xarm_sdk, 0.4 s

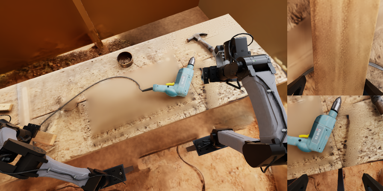R 266 -345 243, 40 -3 -92, -22 -97 -7, 89. L 330 666 28, 9 24 -97, 88 -46 -3, 88. Camera 14 -2 855, 40 -2 -92, -29 -95 -10
right.set_servo_cartesian([265.9, -345.0, 242.7, -175.8, -23.1, -14.5])
right.set_gripper_position(824)
left.set_servo_cartesian([330.1, 666.0, 28.2, -178.0, -14.6, 61.8])
left.set_gripper_position(817)

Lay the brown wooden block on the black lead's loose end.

right.set_servo_cartesian([265.9, -345.0, 242.7, -175.8, -23.1, -14.4])
right.set_gripper_position(829)
left.set_servo_cartesian([316.1, 631.1, 134.5, -179.6, -16.6, 61.6])
left.set_gripper_position(815)
